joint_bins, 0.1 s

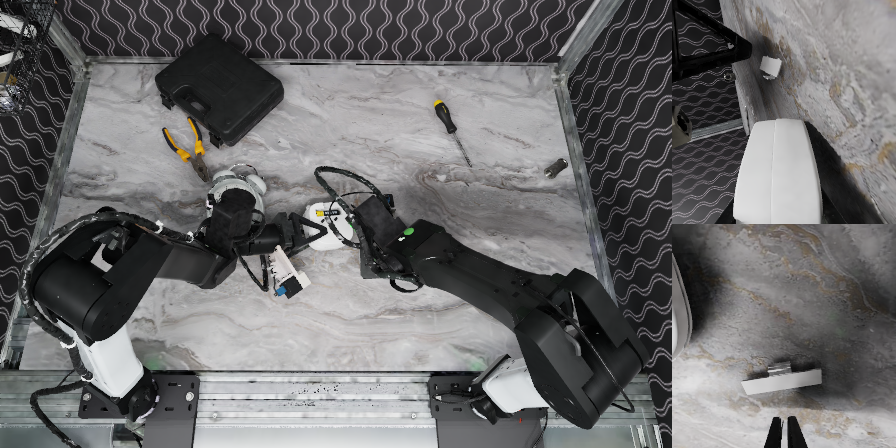R joints 40 93 49 -34 8 36, 247 -126 36, 25 4 -97, 7 -100 -2, 6. L joints -31 112 36 45 40 115, 295 1 45, 22 -89 -40, -4 40 -91, 39. Camera 0 -28 852, 37 -1 -93, 0 -100 1

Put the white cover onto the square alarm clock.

128 128 126 131 128 125 14 128 128 128 128 128 128 0
